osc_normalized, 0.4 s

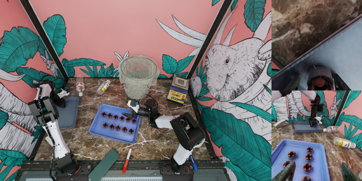R 321 12 169, 30 95 -13, 95 -27 17, 80. L 437 530 15, 5 -3 -100, -47 -88 0, 54. Camera -125 -23 900, 63 -4 -77, -1 -100 4

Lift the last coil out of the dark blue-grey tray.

[0.000, 0.000, 0.000, 0.000, 0.000, 0.000, -0.77, 0.007, 0.005, -0.001, 0.000, 0.000, 0.000, -0.20]
